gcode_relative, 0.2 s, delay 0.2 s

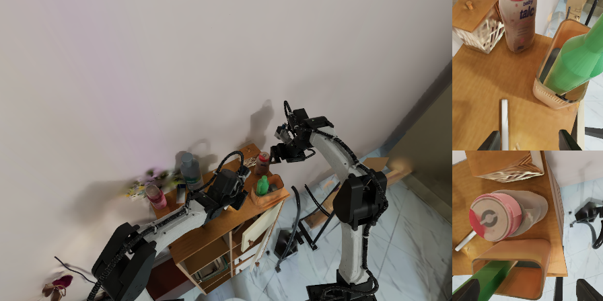R 454 -191 157, 17 33 -93, 20 -93 -30, 83. L 353 -20 130, 53 -51 -68, -69 -73 0, 49. Camera -47 47 866, 63 -3 -78, -8 -100 -3

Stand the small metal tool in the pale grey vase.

T1 G91 G1 X2.2 Y5.0 Z1.1 A-0.9 B-3.2 C4.0 S81.4
T2 G91 G1 X-4.8 Y18.1 Z-19.6 A1.3 B1.2 C0.9 S48.9
